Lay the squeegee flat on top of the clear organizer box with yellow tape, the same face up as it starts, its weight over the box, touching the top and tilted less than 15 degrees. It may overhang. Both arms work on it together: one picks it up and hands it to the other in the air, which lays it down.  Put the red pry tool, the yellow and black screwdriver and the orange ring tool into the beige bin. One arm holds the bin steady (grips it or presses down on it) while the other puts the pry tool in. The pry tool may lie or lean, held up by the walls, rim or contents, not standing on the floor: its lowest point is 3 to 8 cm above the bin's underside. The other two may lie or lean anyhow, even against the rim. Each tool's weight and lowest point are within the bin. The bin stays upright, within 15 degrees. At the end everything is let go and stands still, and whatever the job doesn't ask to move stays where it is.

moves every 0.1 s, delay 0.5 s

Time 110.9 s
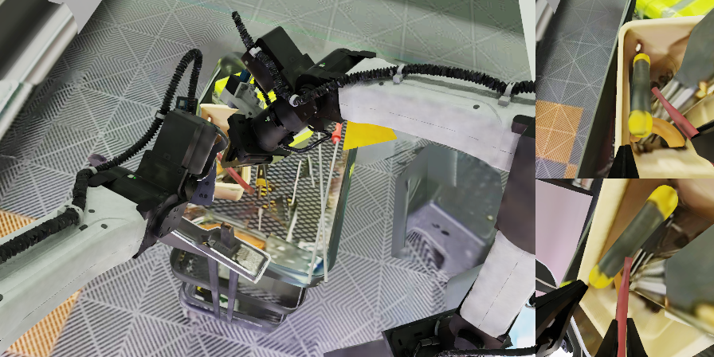C561 R501637329446584492576553537008 L486639327505576564600500492000

L500502499
L500502499
L500502499
R501501498500499500492 L499502499
R502501496500497500492 L499502499
R503502495500496500492 L499502499
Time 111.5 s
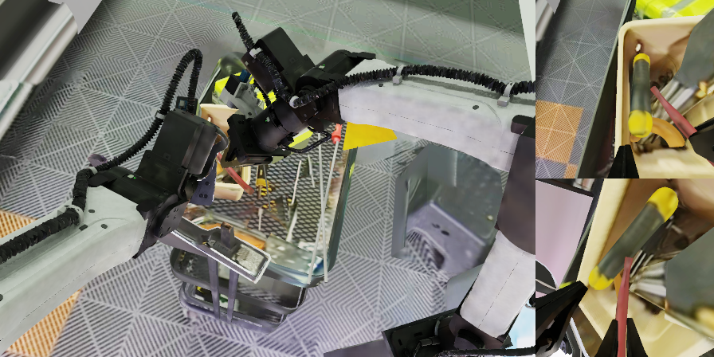C561 R501638329445583493576553537008 L486639327505576565600500492000

R504502494500496500492 L500502499
R504504492499495500492 L500502499
R504505492499495499492 L500502499
R503507492499496499492 L500502499
R503509492499496499492 L500502499
R504510492498497499492 L500502499
R504512492498497498492 L499502499
R504513492497497498492 L499502499
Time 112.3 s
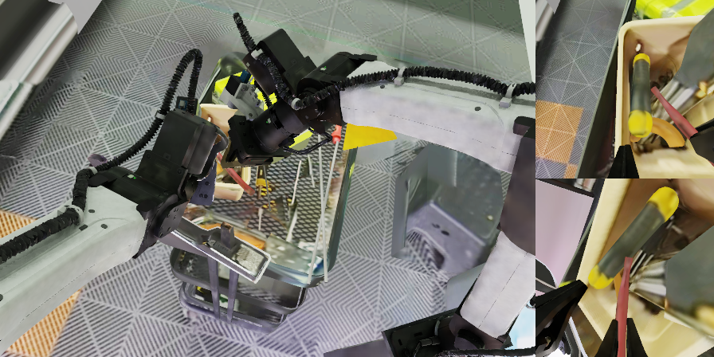C561 R501638329445583493575553538008 L486639327505576565600500492000

R505515491497497497492 L499502499
R500500500500500500492 L500502499
L500502499
L500502499
L499502499
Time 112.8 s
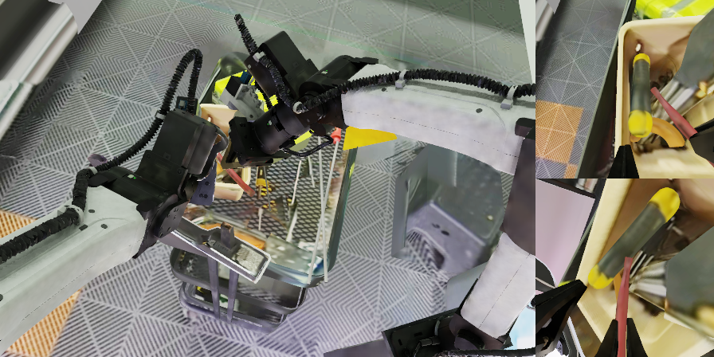C561 R501638329444582494574554540008 L486639327505576565600500492000

R499491502 L499502499
R497481505500500501492 L499502499
R497476507500501502492 L500502499
R496473508501501503492 L500502499
R497482511503504507492 L500502499
R498487515505507510492 L500502499
R496488520509508515492 L500502499
R492489524512508518492 L499502499
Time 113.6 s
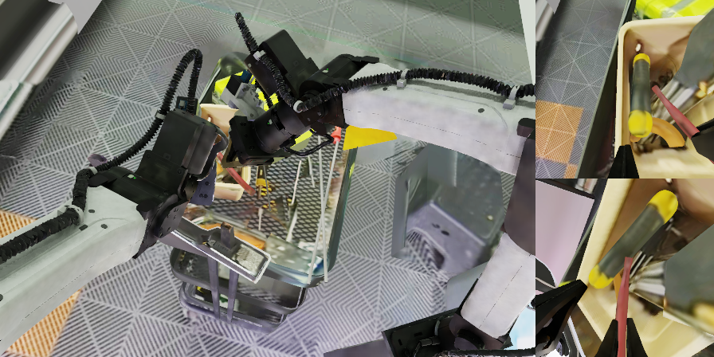C561 R500636329444583495575553540008 L486639327505576565600500492000

R487486527515508521492 L499502499
R484481528517508522492 L500502499
R484479525514506519492 L500502499
R485479523513504516492 L500502499
R487482521511503514492 L499502499
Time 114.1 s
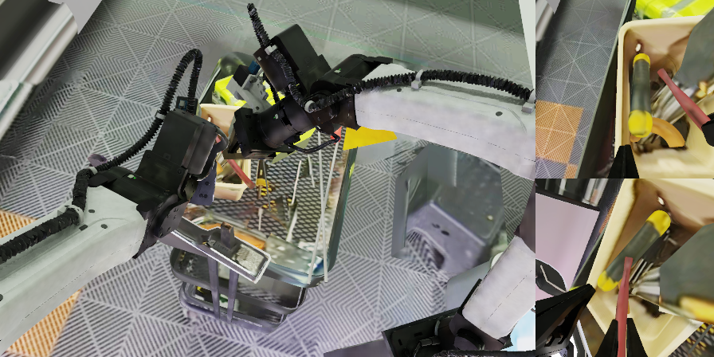C561 R501635332439579501574556537008 L486639327505576565600500492000

R490489518509503512492 L499502499
R493491514507503510492 L499502499
R491488509507500508492 L500502499
R490486504508498506492 L500502499
R491486503507497505492 L500502499
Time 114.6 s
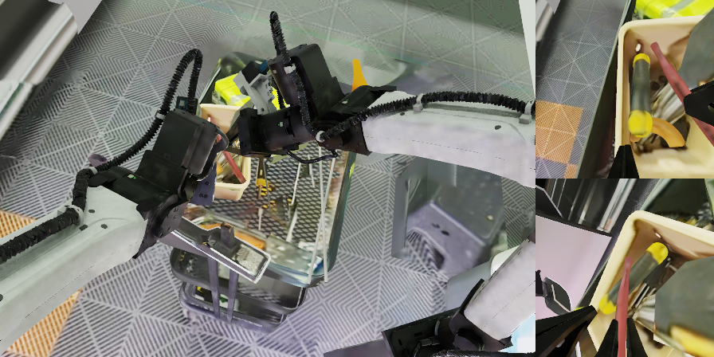C561 R499635337428567515567563539008 L486639327505576565600500492000

R493488503506497504492 L500502499
R494489503505498504492 L500502499
R494489503505498504492 L499502499
R494489503505498504492 L499502499
R494489503505498504492 L500502499
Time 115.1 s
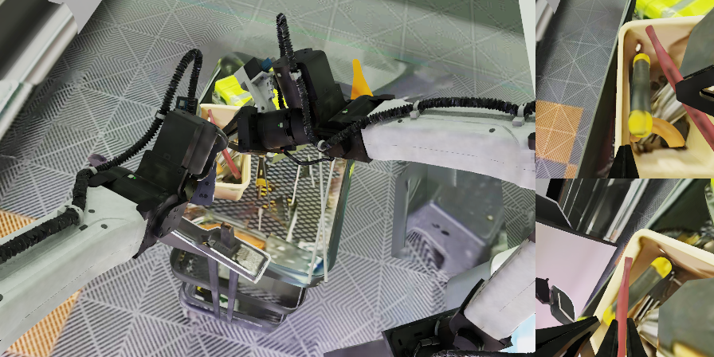C561 R497634339424562520564566541008 L486639327505576565600500492000

R495490502505498504492 L500502499
R495491502504498503492 L500502499
R496492501503498503492 L499502499
R496492501503498503492 L500502499
R496492501503498503492 L500502499
R496492501503498502492 L500502499
R497493501503498502492 L499502499
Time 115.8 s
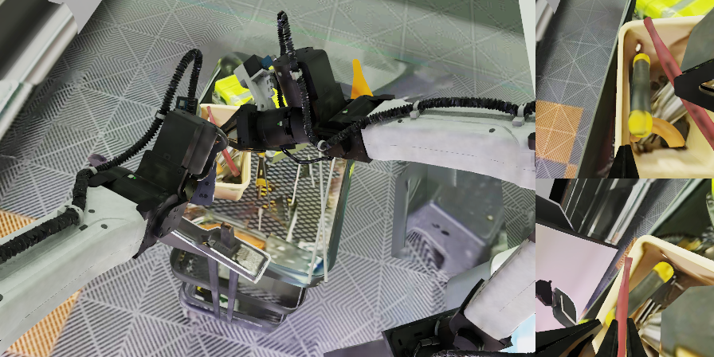C561 R497633340423560521563566541008 L486639327505576565600500492000

R497493501503498502492 L499502499
R496493501503498502492 L499502499
R496493501503498502492 L500502499
R496493501503498502492 L500502499
R496493501503498502492 L500502499
R496493501503498502492 L500502499
R497493501503498502492 L500502499
R497493501503498502492 L500502499
R497494501503498502492 L499502499
R497494500 L499502499
R498495500 L499502499
R498495500 L500502499
R498496500 L500502499
R499499499500499501492 L500502499
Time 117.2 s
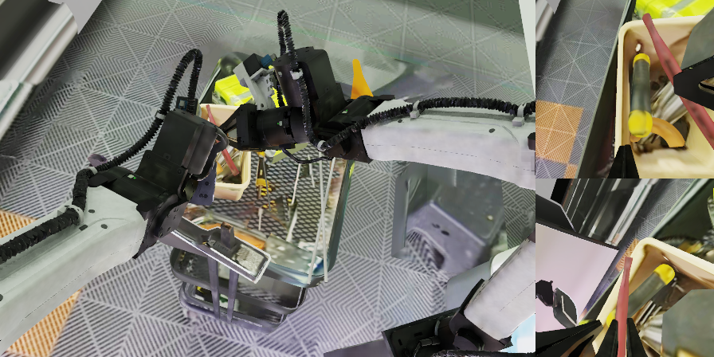C561 R496632340423559522562565543008 L486639327505576565600500492000

R499502499 L499502499
R499502499500499500492 L499502499
R500506498499499499492 L500502499
R500509497 L500502499
R500509498 L500502499
R501512497498499498492 L499502499
R501515497497499498492 L500502499
R501516497497499497492 L500502499
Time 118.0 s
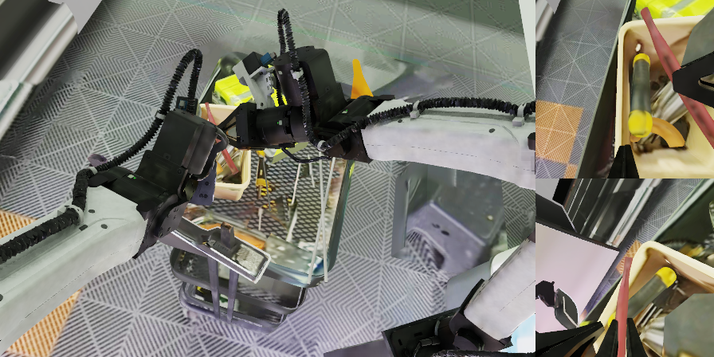C561 R496632340422559522562565544008 L486639327505576565600500492000

R501518496497499497492 L500502499
R502520496496499497492 L499502499
R502523496496499496492 L499502499
R502525496495499496492 L500502499
R502527496495499496492 L500502499
R502529496495499495492 L500502499
R502531496494499495492 L499502499
R502531496494499495492 L499502499
R502531496494499495492 L500502499
R502530495495499495492 L500502499
R502529495495499495492 L500502499
R502530495495499495492 L499502499
R502529495495499495492 L500502499
R503528496495499495492 L500502499
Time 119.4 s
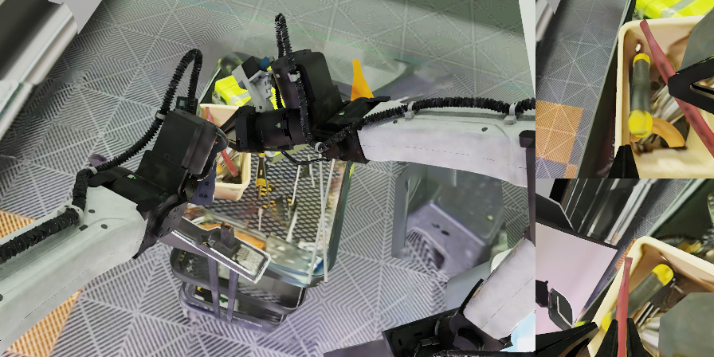C561 R496634340423560521563565543008 L486639327505576565600500492000

R503528496495500495492 L500502499
R504527496495500495492 L499502499
R504527496495500495492 L499502499
R504527496495500495492 L499502499
R504527496495500495492 L500502499
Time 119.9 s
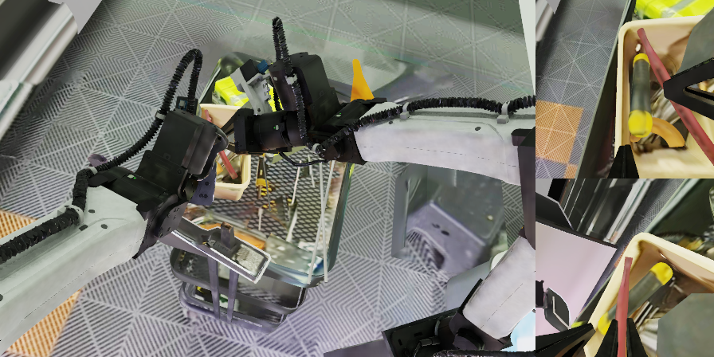C561 R496636340423561521563565543008 L486639327505576565600500492000

R504527496495500495492 L500502499
R505526496494500495492 L500502499
R500500500500500500492 L499502499
R500500500 L500502499
L500502499
L500502499
R501501500500500500514 L499502499
L499502499
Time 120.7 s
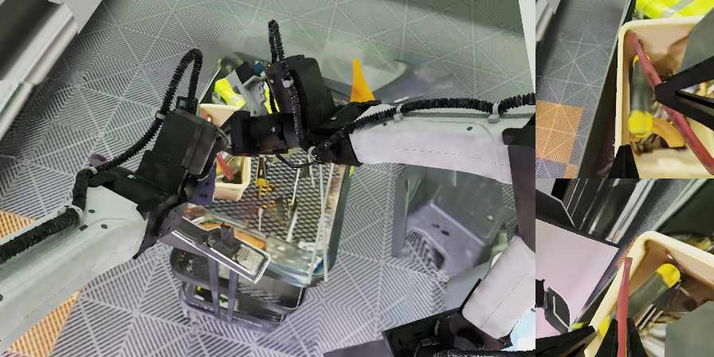C561 R494637339422559519561566544008 L486639327505576565600500492000

R501502500 L500502499
R506506501498502497489 L500502499
R506506501498502497489 L500502499
R505505501498501497494 L499502499
R504503501 L499502499
R503502501 L500502499
R503501501 L500502499
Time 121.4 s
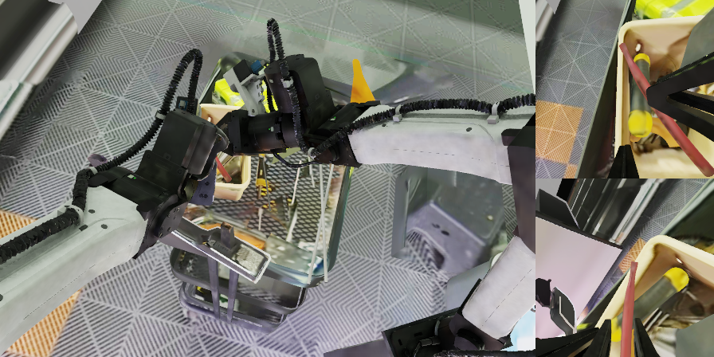C561 R493635339420557519559567546017 L486639327505576565600500492000

R503501501499501499508 L500502499
R503501501499501499508 L500502499
R504502501499501498505 L500502499
R506505502499502497500 L500502499
R506504502499502497500 L499502499
R506505502498502497500 L499502499
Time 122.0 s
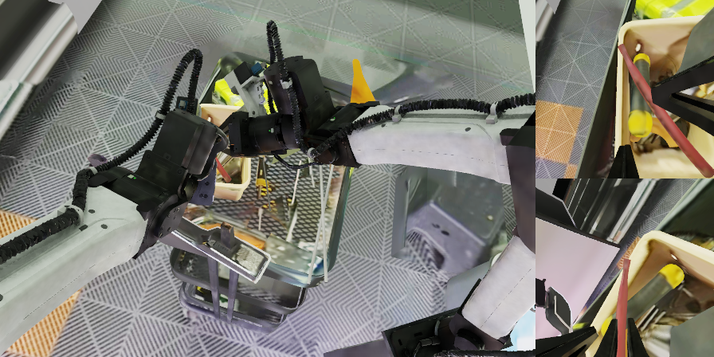C561 R493636339421559519560566545010 L486639327505576565600500492000

R506504502499502497500 L500502499
R506505502498502497500 L500502499
R506504502499502497500 L500502499
R506505502499502497500 L499502499
R506504502499502497500 L499502499
R506504502499502497500 L499502499
R506505502499502497500 L500502499
R506505502498502497500 L500502499
R506504502498502497500 L500502499
R506504502499502497500 L500502499
R506504502499502497500 L500502499
R506505502498502497500 L499502499
R506504502499502497500 L499502499
R506505502499502497500 L499502499
R506505502499502497500 L500502499
R506504502499502497500 L500502499
R506505502498502497500 L500502499
R506505502498502497500 L499502499
R506505502499502497500 L499502499
R506504502499502497500 L500502499
R506504502499502497500 L500502499
R506505502498502497500 L500502499
R506505502498502497500 L499502499
R506505502499502497500 L500502499
R506505502499502497500 L499502499
R517496500499502497500 L500502499
R527488499499502497500 L499502499
R538480498498502497500 L500502499
R544473497498501498500 L499502499
R532477497 L500502499
R520484496 L499502499
R506488493 L500502499
R503488492 L500502499
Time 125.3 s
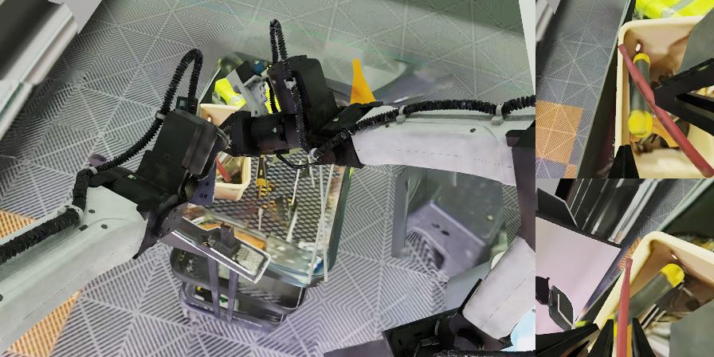C561 R495635339421558519560566545016 L486639327505576565600500492000

R503488493 L500502499
R502487493 L499502499
R502487493 L499502499
R502487493 L500502499
R502487493 L500502499
